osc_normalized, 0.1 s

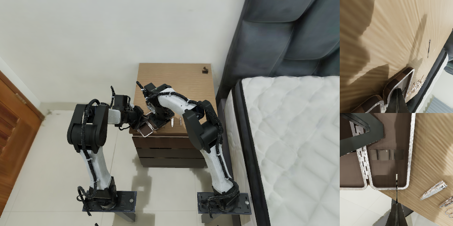R 343 29 524, 2 0 -100, 63 -78 1, 1. L 398 107 496, 40 -64 -65, 49 -45 74, 0. Camera -157 -20 1374, 56 1 -83, 2 -100 0

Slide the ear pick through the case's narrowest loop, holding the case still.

[0.000, 0.000, 0.000, 0.000, 0.000, 0.000, 1.00, 0.000, 0.000, 0.000, 0.000, 0.000, 0.000, 1.00]
